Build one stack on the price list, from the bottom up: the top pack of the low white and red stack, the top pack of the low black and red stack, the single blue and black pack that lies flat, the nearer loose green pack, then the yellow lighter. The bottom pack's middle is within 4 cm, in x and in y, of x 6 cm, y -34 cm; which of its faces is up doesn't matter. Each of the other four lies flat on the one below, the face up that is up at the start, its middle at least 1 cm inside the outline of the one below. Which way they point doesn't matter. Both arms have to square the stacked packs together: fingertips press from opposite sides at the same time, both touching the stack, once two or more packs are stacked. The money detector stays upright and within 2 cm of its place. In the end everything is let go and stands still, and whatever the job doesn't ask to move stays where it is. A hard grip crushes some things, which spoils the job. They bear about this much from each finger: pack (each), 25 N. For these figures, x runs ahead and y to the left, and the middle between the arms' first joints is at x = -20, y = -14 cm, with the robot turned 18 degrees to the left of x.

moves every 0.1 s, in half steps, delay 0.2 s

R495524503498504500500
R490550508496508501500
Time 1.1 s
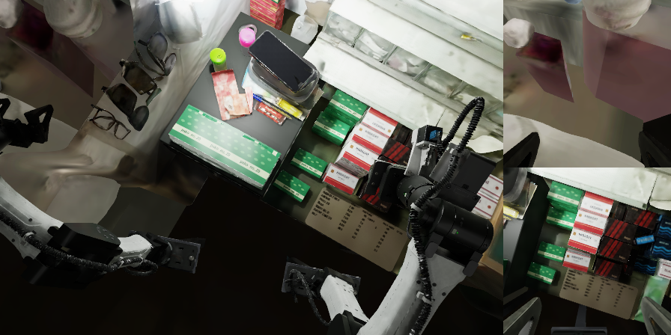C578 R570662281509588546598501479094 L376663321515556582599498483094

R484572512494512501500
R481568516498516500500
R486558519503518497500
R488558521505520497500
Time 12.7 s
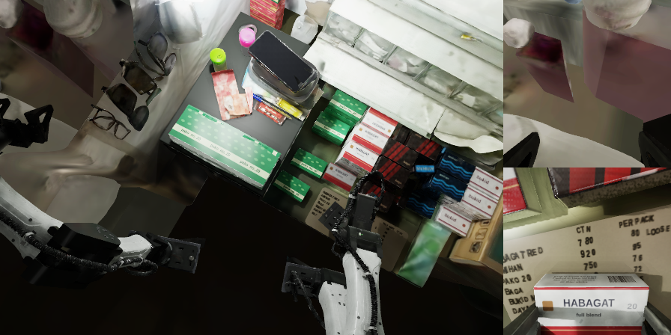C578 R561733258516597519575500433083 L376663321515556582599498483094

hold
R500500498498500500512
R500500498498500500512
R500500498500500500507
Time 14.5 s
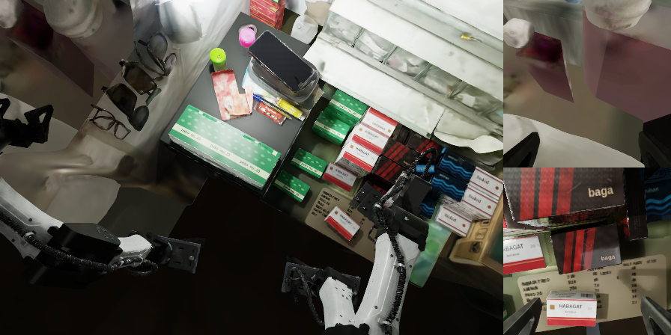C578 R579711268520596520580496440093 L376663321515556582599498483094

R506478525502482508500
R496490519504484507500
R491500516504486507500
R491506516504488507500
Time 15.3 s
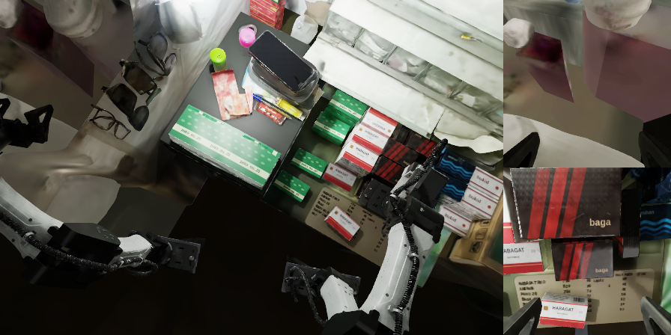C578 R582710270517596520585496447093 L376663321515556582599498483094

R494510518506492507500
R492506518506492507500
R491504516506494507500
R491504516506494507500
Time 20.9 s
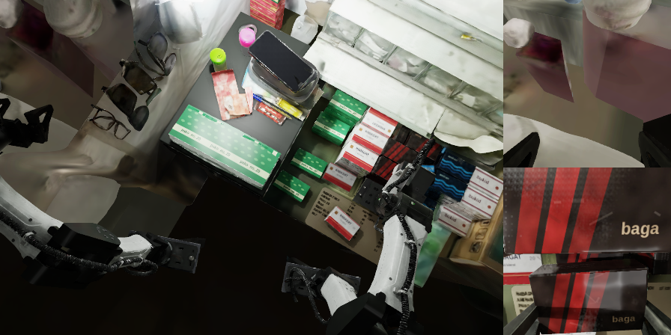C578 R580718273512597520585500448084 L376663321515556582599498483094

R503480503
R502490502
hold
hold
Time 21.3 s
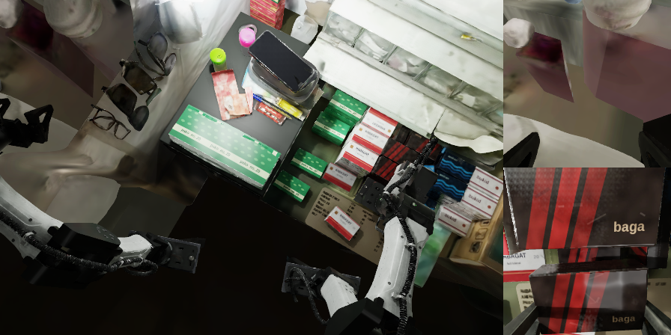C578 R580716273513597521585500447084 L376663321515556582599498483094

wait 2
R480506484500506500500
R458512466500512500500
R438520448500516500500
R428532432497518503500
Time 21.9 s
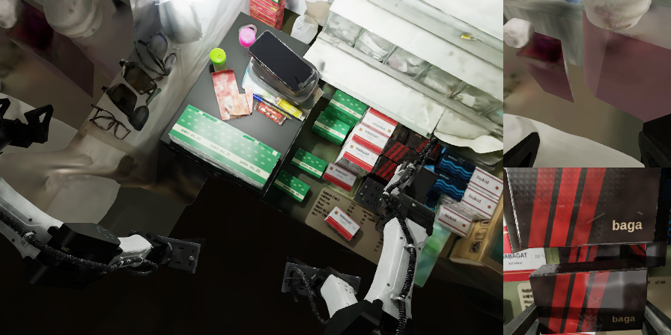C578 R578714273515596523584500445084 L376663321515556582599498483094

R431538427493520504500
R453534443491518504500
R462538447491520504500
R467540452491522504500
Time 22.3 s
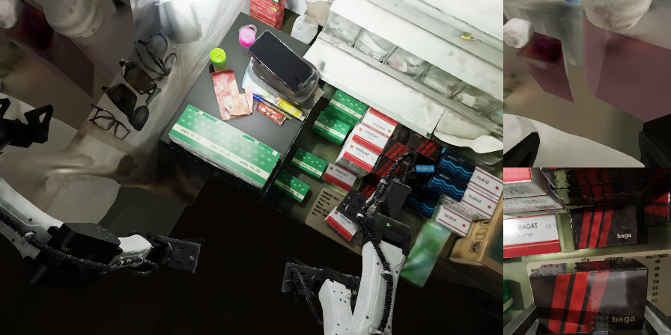C578 R567716265516596523581501441084 L376663321515556582599498483094

R463544451493520504500
R468538456492520502500
R477534460492518502500
R484530465492516500500
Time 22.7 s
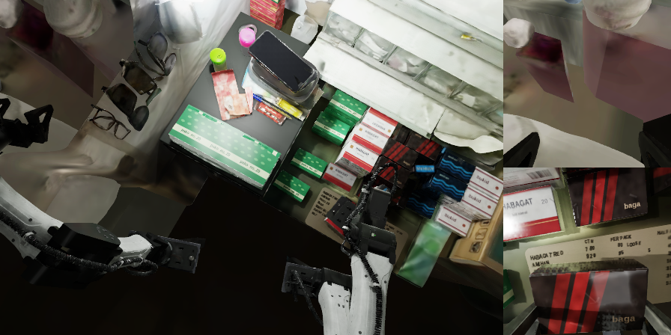C578 R561719260517596522576502435084 L376663321515556582599498483094

R491534469492512500500
R496536474492510500500
R499540478492508500500
R500538482492506500500
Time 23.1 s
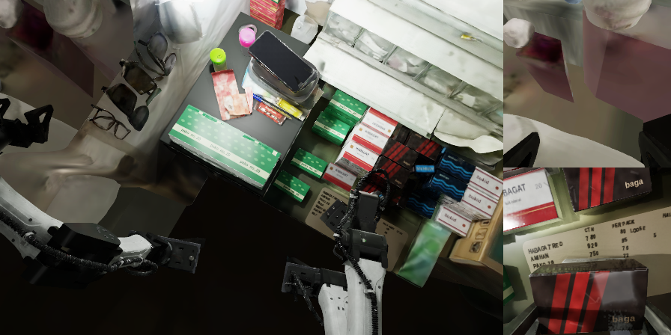C578 R559721258518596521573502431084 L376663321515556582599498483094

R501538485494504499500
R502532491
R501528494
R501524496
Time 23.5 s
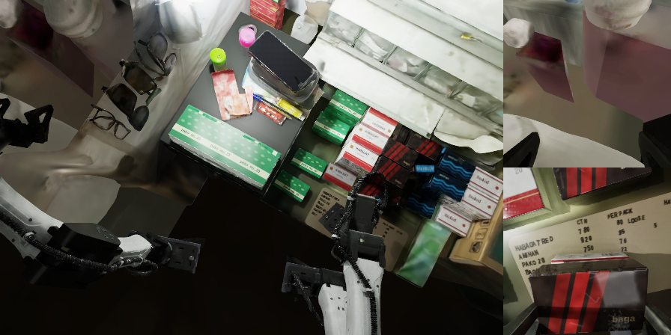C578 R559724256518597518571500430084 L376663321515556582599498483094

R503522495
R503522493
R502522491
R503518493
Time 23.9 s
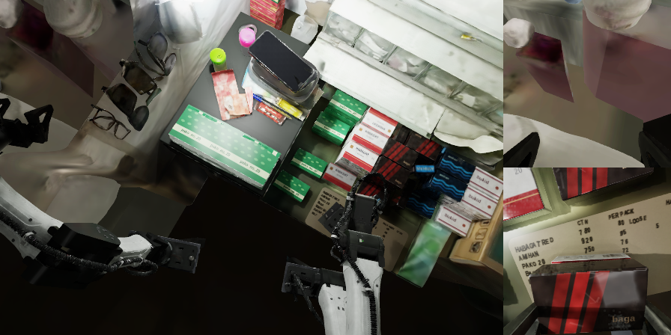C578 R559725256518597519571501429084 L376663321515556582599498483094

R502510498
R502504500
hold
hold
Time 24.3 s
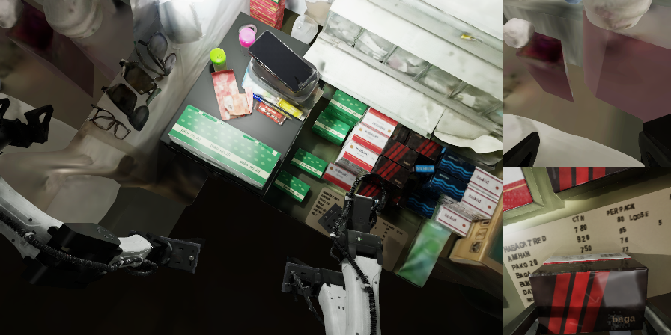C578 R559727256518597517571499429084 L376663321515556582599498483094

hold
hold
R500500498500500500510
R500500498500500500510
R500500498500500500506
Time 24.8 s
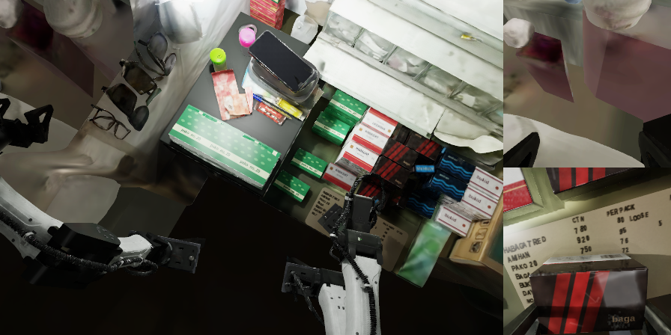C578 R559727256518597517571499429088 L376663321515556582599498483094

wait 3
R500476500
R500454500
R520436508505494497495
R538424514509490494495
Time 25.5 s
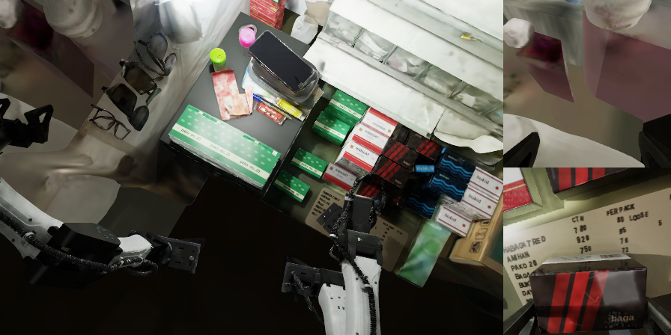C578 R559726255518597517571499429093 L376663321515556582599498483094

R561438516509486494495
R569456518505480495495
R571468524503474497495
R569474536506470499495
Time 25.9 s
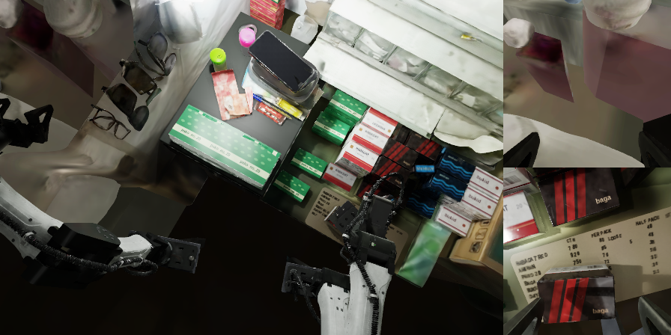C578 R571717256524595520569498427086 L376663321515556582599498483094

R575470551514466497495
R578470557520468496495
R583464560523466493495
R585464563523466491495
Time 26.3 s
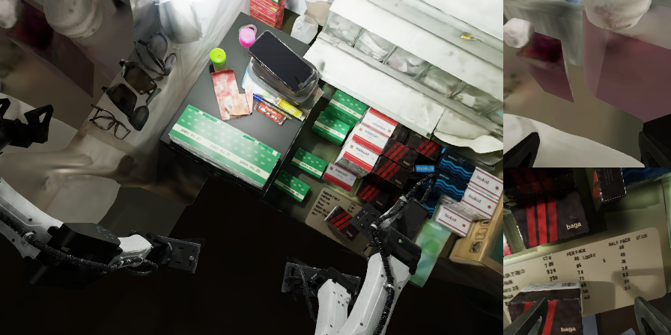C578 R581717256522596519572497431080 L376663321515556582599498483094

R585464563523468491495
R587466563523470491495
R591466562523472491495
R591466560523472491495
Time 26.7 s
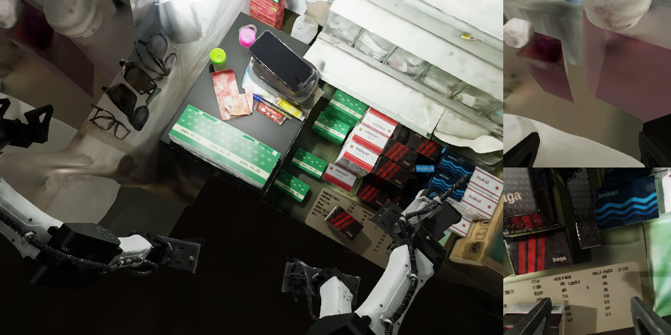C578 R594715260522594525578499437073 L376663321515556582599498483094

R588470559522472489495
R577476555522472489495
R566480549520474489495
R557482547521476491495
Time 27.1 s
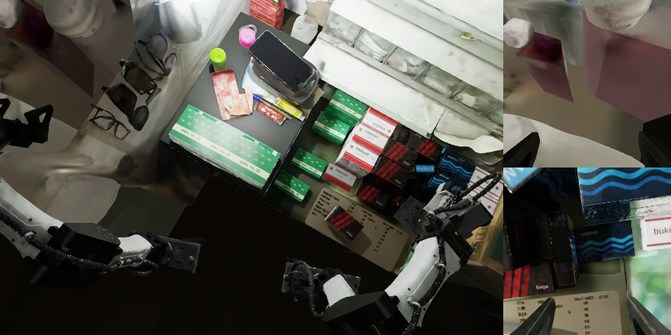C578 R606714264523592531582499442066 L376663321515556582599498483094

R551480544521480491495
R539478541519482492495
R526486535517484494495
R519490533515486495495
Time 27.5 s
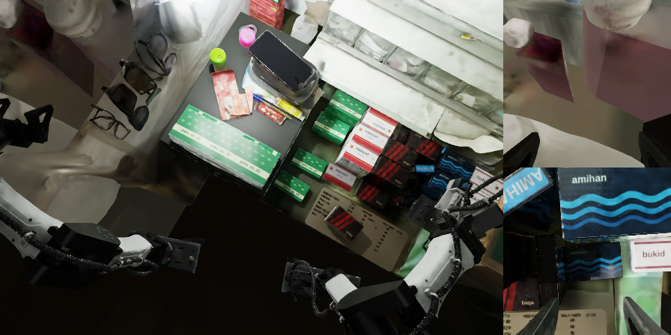C578 R612715267523591535585499447059 L376663321515556582599498483094

R519498531515488495495
R516504527514488497495
R511510524512488499495
R507518521511490502495
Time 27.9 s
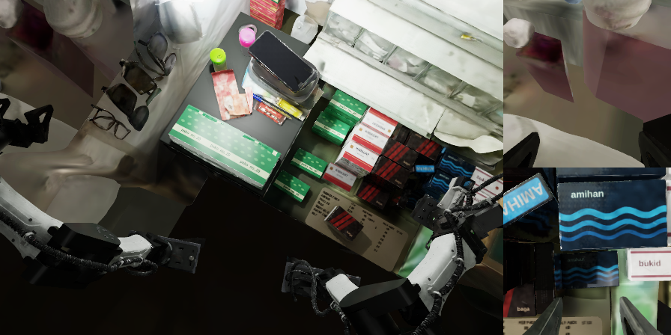C578 R614714268525589538586498449052 L376663321515556582599498483094

R502516520511490502495
R502510518511490502495
R502504520511490502495
R502502520511490502495
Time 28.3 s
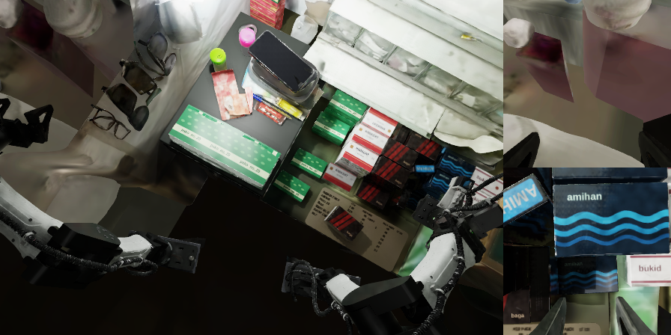C578 R615716268524589538586498449045 L376663321515556582599498483094

R500504518511490502500
R500504518509490502500
R499504515509492502500
R500500510507496503500
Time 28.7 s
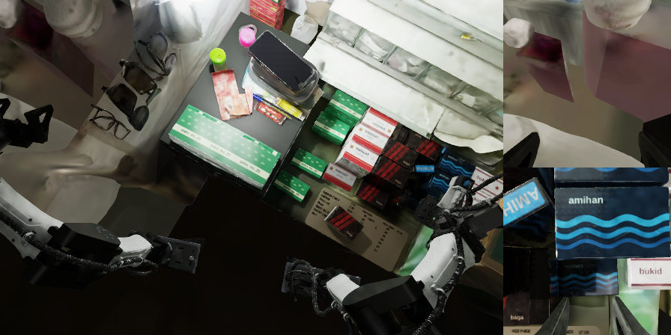C578 R615716269524588540587499451041 L376663321515556582599498483094

R499498506
hold
hold
hold
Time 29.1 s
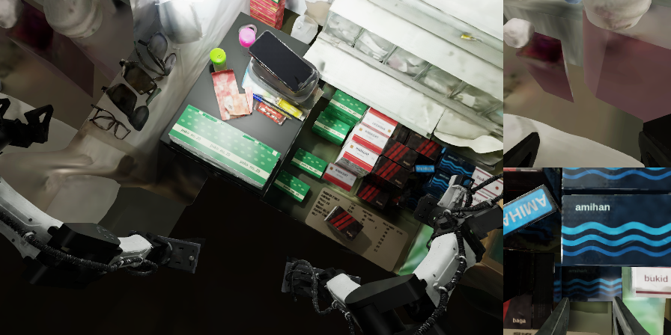C578 R615717271522587544588501453041 L376663321515556582599498483094

hold
R504522501
R508542507
R510556508
R510556510
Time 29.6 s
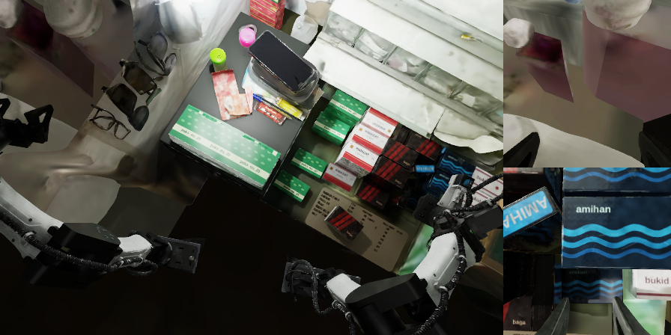C578 R615719271522587544588502453041 L376663321515556582599498483094

R512538510
R512526510501500494500
R510520508501500494500
R508520507
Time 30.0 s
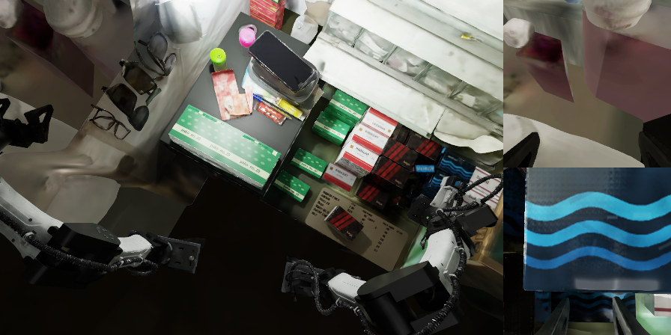C578 R616728271520588543588503453041 L376663321515556582599498483094

R500516492
R493510479
R485510468
R479510458
